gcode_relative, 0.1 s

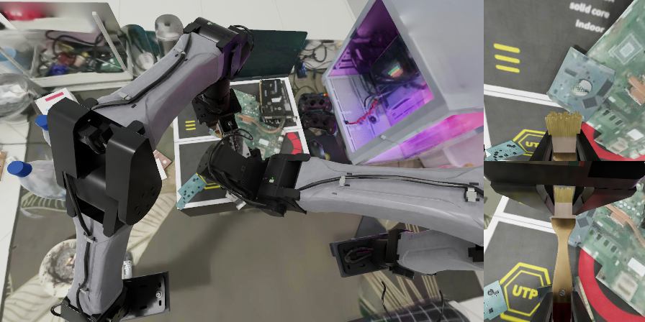R 277 26 70, 63 13 -77, 22 -98 2, 18. L 377 49 64, -2 1 -100, 22 -98 -1, 22. Camera 91 65 565, 33 -12 -94, -15 -99 7

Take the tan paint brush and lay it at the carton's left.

T1 G91 G1 X0.0 Y0.0 Z0.0 A0.0 B0.0 C0.0 S12.3
T2 G91 G1 X0.0 Y0.0 Z0.0 A0.0 B0.0 C0.0 S9.0
